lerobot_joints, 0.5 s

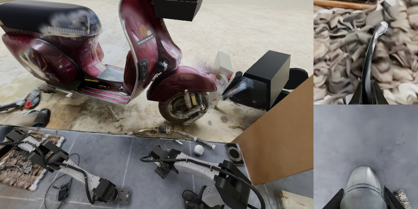R joints 58 83 48 -45 2 1, 143 -25 315, 11 14 -98, 84 -54 2, 56. L joints 71 148 128 -36 -4 -7, 197 851 296, 11 56 -82, 98 -20 0, 15. Camera -101 -3 1146, 68 5 -74, 8 -100 1
{"right_j1.pos": 58.4, "right_j2.pos": 83.5, "right_j3.pos": 48.0, "right_j4.pos": -44.6, "right_j5.pos": 1.7, "right_j6.pos": 1.2, "right_grip.pos": 61, "left_j1.pos": 70.7, "left_j2.pos": 148.2, "left_j3.pos": 128.3, "left_j4.pos": -36.0, "left_j5.pos": -4.3, "left_j6.pos": -6.7, "left_grip.pos": 16}

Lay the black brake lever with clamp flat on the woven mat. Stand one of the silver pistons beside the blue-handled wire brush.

{"right_j1.pos": 57.5, "right_j2.pos": 73.7, "right_j3.pos": 48.2, "right_j4.pos": -45.8, "right_j5.pos": 1.4, "right_j6.pos": -0.3, "right_grip.pos": 88, "left_j1.pos": 69.2, "left_j2.pos": 148.7, "left_j3.pos": 128.7, "left_j4.pos": -36.1, "left_j5.pos": -5.2, "left_j6.pos": -7.9, "left_grip.pos": 13}
